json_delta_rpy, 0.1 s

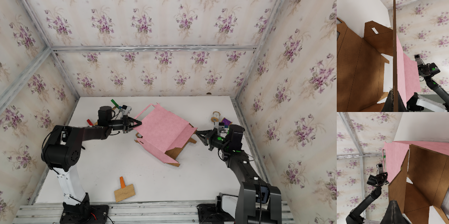R 314 -214 184, 62 74 -27, -16 -21 -96, 0. L 408 87 140, 21 -96 -20, -18 -24 95, 3. Camera -141 -57 885, 65 -1 -76, -1 -100 1

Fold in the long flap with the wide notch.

{"right": {"position": {"x": 1.5, "y": -7.0, "z": -9.7}, "rotation": {"roll": -0.8, "pitch": 1.2, "yaw": -1.3}}, "left": {"grip": 0.00}}
